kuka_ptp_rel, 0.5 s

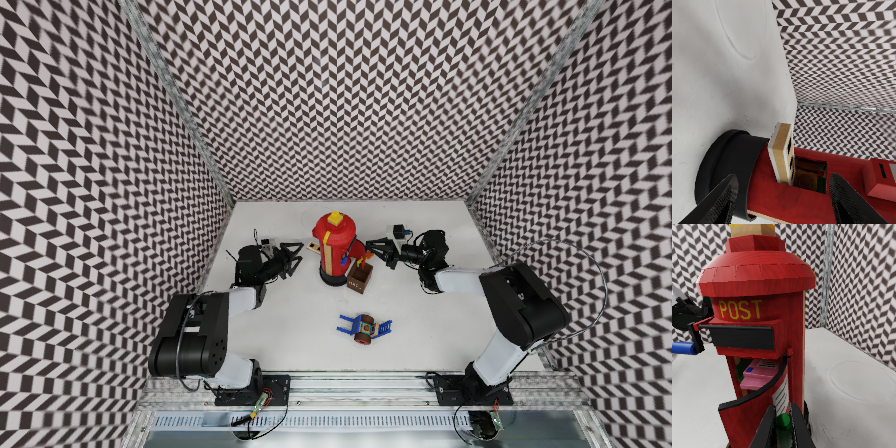R joints 18 104 45 59 -57 -1, 362 -34 188, 25 97 0, 97 -25 0, 11. L joints 1 91 30 41 45 -75, 379 199 119, 68 -69 -25, 18 -18 97, 65. Camera -44 66 797, 63 1 -78, 0 -100 -1

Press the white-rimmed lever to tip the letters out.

R: PTP_REL {A1 -1.35, A2 2.95, A3 4.24, A4 -1.33, A5 -1.34, A6 -0.03}
R: GRIP(6.1)
L: GRIP(66.1)
